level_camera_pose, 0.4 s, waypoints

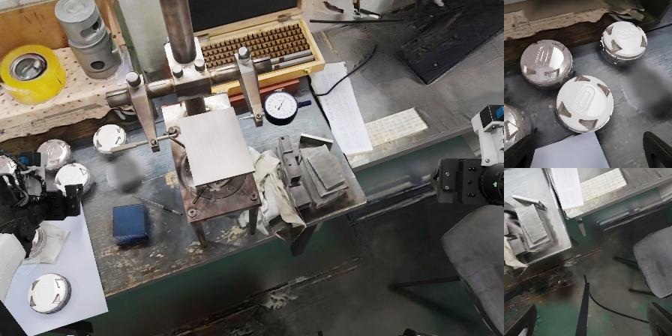R 361 614 269, -2 89 45, 100 3 -1, 94. L -422 831 338, 4 68 73, 100 -5 -1, 94. Camera 924, 1 91 43, 100 -1 0
R590654317498589545600503499094 L394708334504568573600495499094

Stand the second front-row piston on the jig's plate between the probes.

R590653317 L394710342500565576600499501094
